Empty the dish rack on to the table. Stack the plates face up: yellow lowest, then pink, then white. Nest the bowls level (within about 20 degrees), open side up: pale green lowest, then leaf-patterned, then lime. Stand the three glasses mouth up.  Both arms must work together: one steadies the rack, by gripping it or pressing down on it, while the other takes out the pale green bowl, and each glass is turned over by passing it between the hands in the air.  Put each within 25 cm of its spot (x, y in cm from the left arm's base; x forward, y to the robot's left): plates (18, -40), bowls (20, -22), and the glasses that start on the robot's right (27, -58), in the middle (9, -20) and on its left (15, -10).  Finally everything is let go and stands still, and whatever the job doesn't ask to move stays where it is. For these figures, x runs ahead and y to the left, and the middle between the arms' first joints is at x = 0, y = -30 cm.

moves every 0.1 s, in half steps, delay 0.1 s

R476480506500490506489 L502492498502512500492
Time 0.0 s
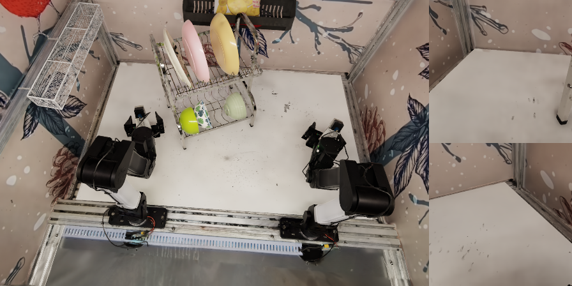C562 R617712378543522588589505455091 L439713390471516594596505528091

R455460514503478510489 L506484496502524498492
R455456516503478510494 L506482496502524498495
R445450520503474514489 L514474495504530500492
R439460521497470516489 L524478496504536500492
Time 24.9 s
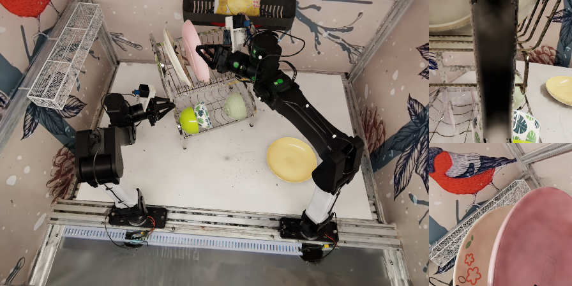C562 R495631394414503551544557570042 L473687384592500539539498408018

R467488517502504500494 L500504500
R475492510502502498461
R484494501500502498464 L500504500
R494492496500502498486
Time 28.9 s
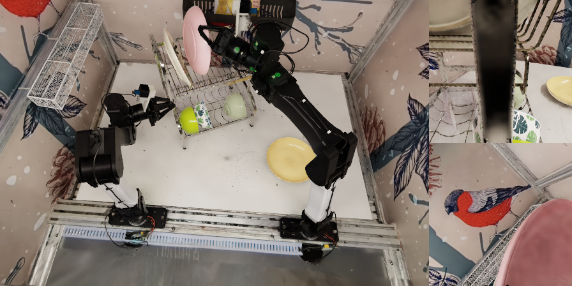C562 R496616397416487553529571564008 L473687384592500539539498408018

R496442478504502478493 L500504500
R492490471497502466493 L500504500
R486536471489502457493
R483576483481502457493 L500504500
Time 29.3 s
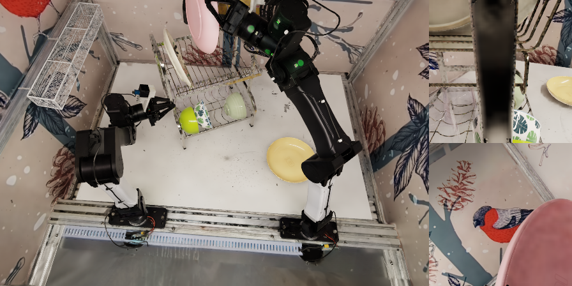C562 R502590385416481550530560574008 L473687384592500539539498408018

R480588500481504463493
R479594512480504469493 L500504500
R487576509484504475493
R496548496491504483493
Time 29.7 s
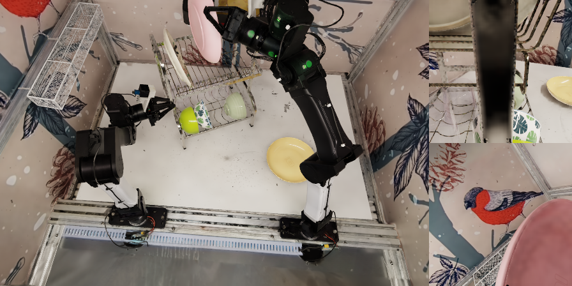C562 R500597384414493551537560571008 L473687384592500539539498408018

R501526488497504488493 L500504500
R503518482499504490493
R503516484499502490493
R498522494497502490493
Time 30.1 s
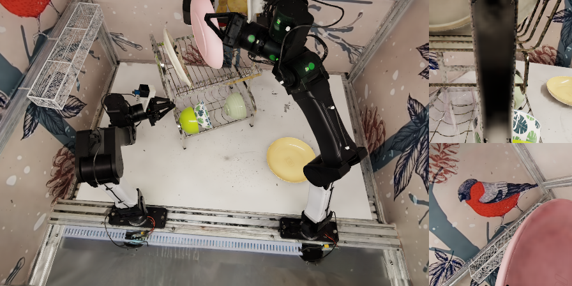C562 R501597380414497551540559571008 L473687384592500539539498408018

R494528504495502492493
R491532509495502492493
R491532509495502492493
R491528509495502492493
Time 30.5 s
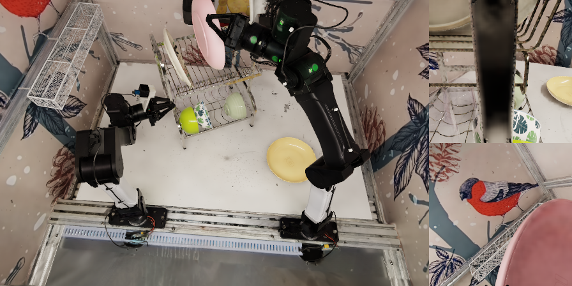C562 R502598380414498551541558570008 L473687384592500539539498408018

R492524507496502494493
R492520507496502494493 L500504500
R492518507
R496512504
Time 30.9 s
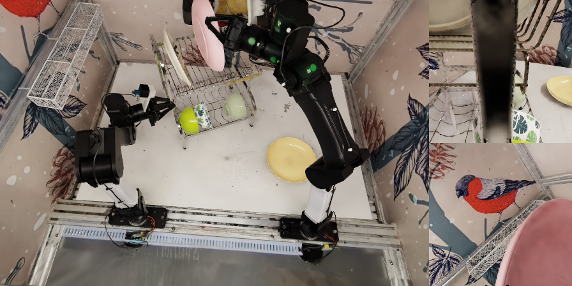C562 R501600380415500552542558569008 L473687384592500539539498408018

R496508504
R496506504
R496504504 L500504500
R496504504
R496504502
